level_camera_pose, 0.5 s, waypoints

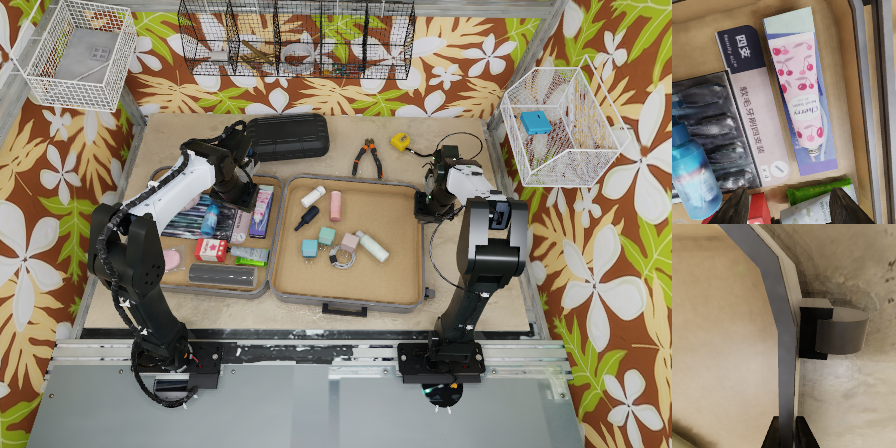R 252 906 504, -15 99 7, 98 15 -8, 9. L -220 842 509, 7 98 18, 95 -1 -31, 50. Camera 958, 2 88 47, 100 -2 0
R563726376485599507598515492009 L445710377507598518595499469050

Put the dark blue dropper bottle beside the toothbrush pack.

R563726376485599507598515492005 L480716379510599513580500440050
